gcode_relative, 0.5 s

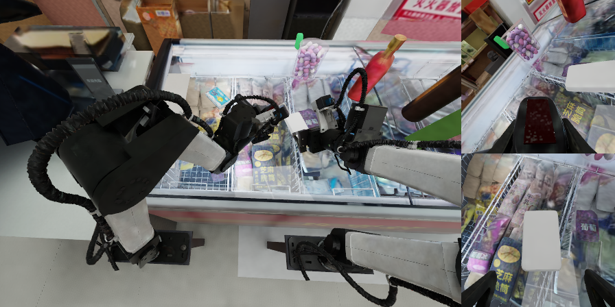R 345 -217 40, 68 25 -68, 34 -94 -1, 93. L 382 -80 76, 76 -57 -30, -63 -55 -54, 43. Camera 23 10 545, 42 3 -90, 4 -100 -2

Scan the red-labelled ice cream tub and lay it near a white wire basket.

T1 G91 G1 X44.7 Y11.6 Z-26.7 A-1.1 B-1.5 C-0.8 S88.6
T2 G91 G1 X0.0 Y0.0 Z0.0 A0.0 B0.0 C0.0 S19.6
